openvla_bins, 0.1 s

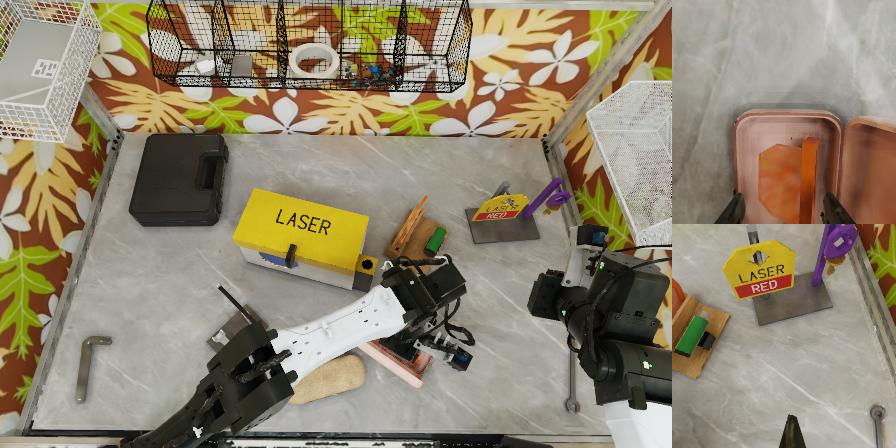R 349 87 649, 13 -28 95, 98 18 -8, 0. L 146 234 772, 21 58 79, -56 73 -39, 45. Camera 834, 1 -46 -89

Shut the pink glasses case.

128 128 128 128 128 128 0 128 119 116 130 130 124 119
